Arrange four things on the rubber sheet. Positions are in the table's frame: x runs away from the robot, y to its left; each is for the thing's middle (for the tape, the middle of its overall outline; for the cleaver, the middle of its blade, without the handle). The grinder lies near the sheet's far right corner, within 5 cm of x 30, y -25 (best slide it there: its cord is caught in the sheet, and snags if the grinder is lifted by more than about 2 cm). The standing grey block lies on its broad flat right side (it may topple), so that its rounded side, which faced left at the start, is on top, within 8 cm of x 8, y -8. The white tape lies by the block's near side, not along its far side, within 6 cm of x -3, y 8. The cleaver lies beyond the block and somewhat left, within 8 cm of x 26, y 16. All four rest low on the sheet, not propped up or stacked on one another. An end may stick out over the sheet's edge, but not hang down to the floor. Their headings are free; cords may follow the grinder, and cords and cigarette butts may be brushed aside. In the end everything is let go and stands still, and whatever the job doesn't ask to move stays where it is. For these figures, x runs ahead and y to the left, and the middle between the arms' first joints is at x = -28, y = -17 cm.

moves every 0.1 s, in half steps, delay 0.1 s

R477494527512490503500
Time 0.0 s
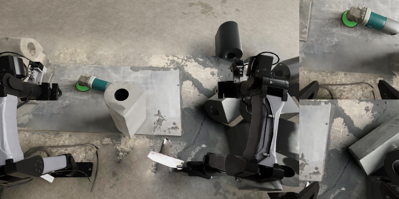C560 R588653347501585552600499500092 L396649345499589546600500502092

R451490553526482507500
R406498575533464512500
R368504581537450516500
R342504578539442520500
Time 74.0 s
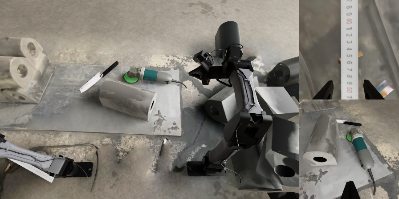C560 R552661380420548536541500591000 L269723314463592515541501591048

L514558497498500492500
L514552497498500492500
L512550497498500492500
L510546499498500494460
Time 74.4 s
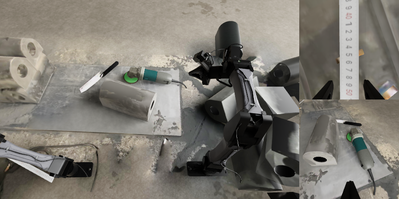C560 R552661380420548536541500591000 L270725314465592515541501591048

L508546498498500494460
L510542497498500494472
L510542497498500494476
L510542497498500494476
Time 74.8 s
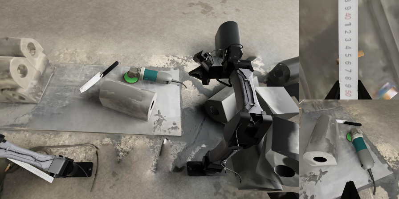C560 R552661380420548536541500591000 L269725314464592515541501591024

L512540497498500492476
L533532490495500482490
L551524485491500472490
L551492483492500470490
L547460480492500468490
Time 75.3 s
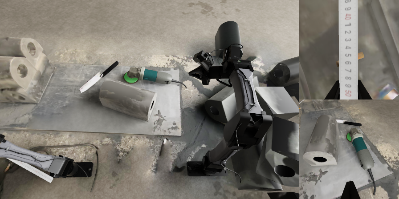C560 R552661380420548536541500591000 L269725314464592515541501591025

L535434482493500474490
L519410483495500484490
L499408488498500498490
L480414493499500510490
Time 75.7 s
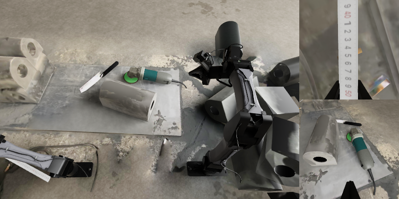C560 R552661380420548536541500591000 L270720313471595514540499591024

L482432497501500510490
L488444497500500508490
L492450496500502506490
L494452496500502506490
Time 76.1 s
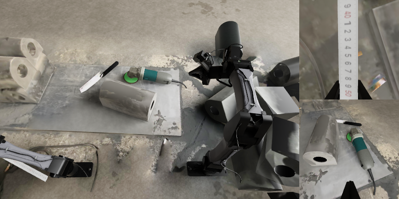C560 R552661380420548536541500591000 L268717313470594514540499592024

L494450496500500508490
L492448496500502508490
L492450498500502508490
L492454498500502508490
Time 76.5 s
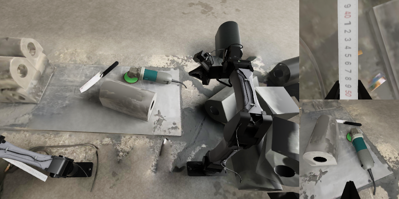C560 R552661380420548536541500591000 L268716313470594514540499592024

L496468498
L502480498
L500480498
L498480500
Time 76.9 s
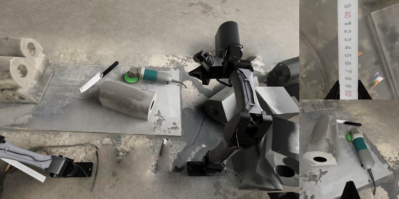C560 R552661380420548536541500591000 L268714313470594514541499591024

L496480500
L496480500
L498480500
L498484500
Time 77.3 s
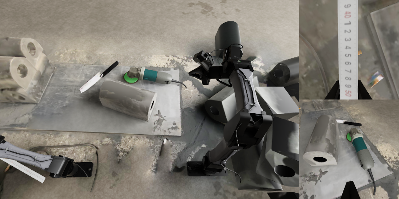C560 R552661380420548536541500591000 L268713313469594514541500591024

L498492500
hold
L500512500
L500512500
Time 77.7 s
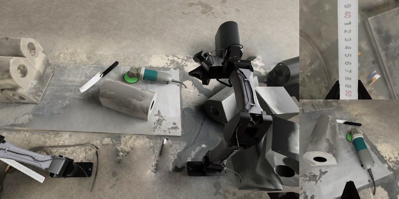C560 R552661380420548536541500591000 L267710313467593515541500591024

L500512500
L500512500
L500512500
L500512500
L500512500
L500510500
L496512502500488500490
L492512506502478502490
L493518516502468502490
L497522524502462502490
L494520538504458506490
L489518552505458510490
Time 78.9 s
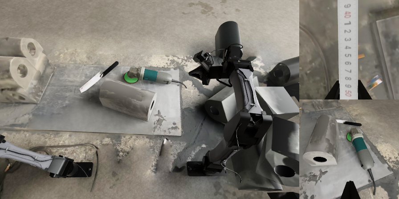C560 R552661380420548536541500591000 L266712313465593510529500596024

L511508559507460512490
L531500560509460515490
L580488546505466510490
L600452541507470514490
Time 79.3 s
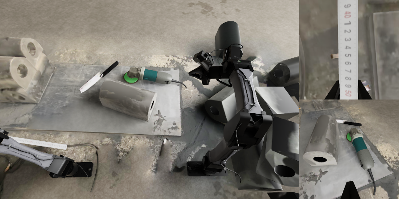C560 R552661380420548536541500591000 L273720320466594505514500599024

L612426534507474516490
L615422530507474518490
L627442525505476514490
L643466518503478510490
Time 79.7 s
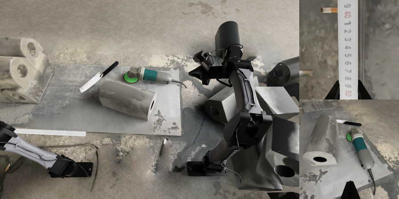C560 R552661380420548536541500591000 L295714325465594502506500600024

L658482510502480506490
L662484505502480504490
L662482499500478506490
L665484493500476506490
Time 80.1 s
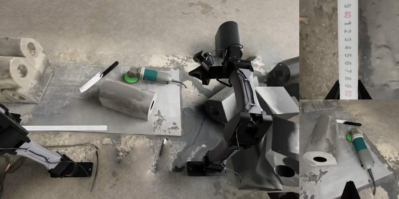C560 R552661380420548536541500591000 L323712327466594500502501600024

L671488485498474504490
L676494475496472502490
L674496469494468502490
L672498463492466504490
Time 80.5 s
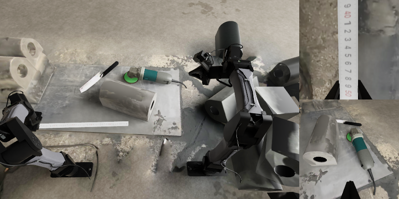C560 R552661380420548536541500591000 L351710329465594501499498600024

L668498465494466504490
L664498465494466506490
L660500472496470506490
L657504478498474506490
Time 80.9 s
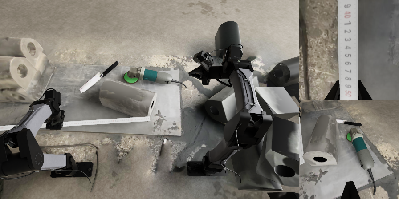C560 R552661380420548536541500591000 L381710331466594502496497600024

L655514494498484504490
L654524510498492504490
L625538521496500504490
L601546523498506502490
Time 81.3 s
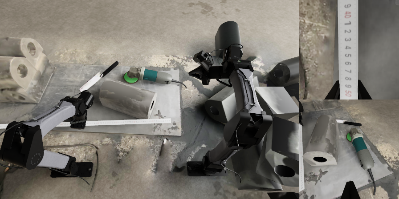C560 R552661380420548536541500591000 L409713334466594505501495600024

L557546511494504504490
L534540504494502506490
L516528495492502506490
L511518489490502505490
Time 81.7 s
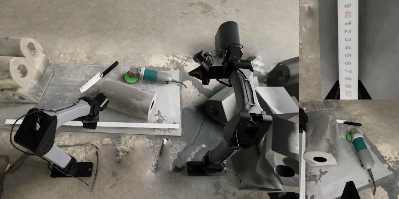C560 R552661380420548536541500591000 L418720337465594505505497600024

L507518488490500505490
L507518488490500505490
L507518488492498504516
L507518488492498502516
